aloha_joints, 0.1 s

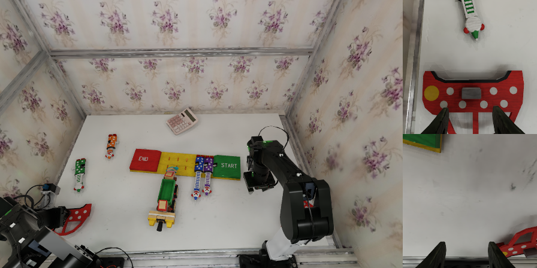R joints 5 93 66 -69 3 -2, 251 -291 82, -10 -7 -99, 13 -99 5, 51. L joints 59 64 35 -44 23 52, 169 456 71, 50 3 -87, 4 -100 -1, 52. Camera -126 -59 878, 65 -2 -76, -2 -100 1
[1.023, 1.113, 0.618, -0.760, 0.409, 0.903, 0.55, 0.085, 1.628, 1.145, -1.212, 0.058, -0.038, 0.55]

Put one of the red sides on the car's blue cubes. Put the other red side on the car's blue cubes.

[1.023, 1.113, 0.618, -0.760, 0.409, 0.903, 0.56, -0.055, 1.588, 1.103, -1.280, 0.087, -0.291, 0.55]
